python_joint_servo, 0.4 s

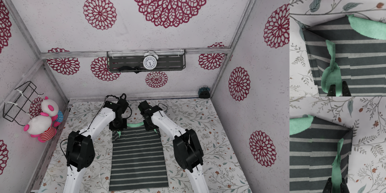R joints 29 132 114 -60 15 15, 454 -102 70, 32 -13 -94, 18 -96 19, 11. L joints -24 137 124 -74 -4 -28, 437 114 66, 10 3 -100, 5 -100 -2, 11. Camera -61 -44 887, 69 -1 -72, -3 -100 -2
right.servo_j([0.504, 2.296, 1.983, -1.045, 0.260, 0.263])
right.gripper.move(0.011)
left.servo_j([-0.424, 2.388, 2.158, -1.285, -0.064, -0.486])
left.gripper.move(0.011)

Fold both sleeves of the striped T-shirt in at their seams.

right.servo_j([0.503, 2.312, 1.989, -1.031, 0.240, 0.258])
right.gripper.move(0.000)
left.servo_j([-0.423, 2.386, 2.159, -1.279, -0.047, -0.480])
left.gripper.move(0.000)
